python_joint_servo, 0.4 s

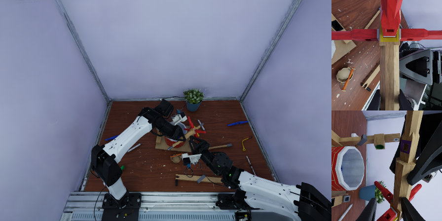R joints 54 57 19 35 18 -83, 240 -64 232, 82 58 -5, 9 -4 100, 39. L joints -37 99 96 -65 43 -8, 236 -14 255, -18 -71 -68, -54 -50 67, 24. Camera -104 50 895, 64 3 -77, 1 -100 -3
right.servo_j([0.941, 0.986, 0.325, 0.618, 0.321, -1.455])
right.gripper.move(0.039)
left.servo_j([-0.649, 1.731, 1.680, -1.132, 0.744, -0.143])
left.gripper.move(0.024)

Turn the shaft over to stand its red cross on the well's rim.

right.servo_j([0.850, 1.029, 0.312, 0.771, 0.163, -1.488])
right.gripper.move(0.040)
left.servo_j([-0.685, 1.734, 1.665, -1.179, 0.812, -0.127])
left.gripper.move(0.000)
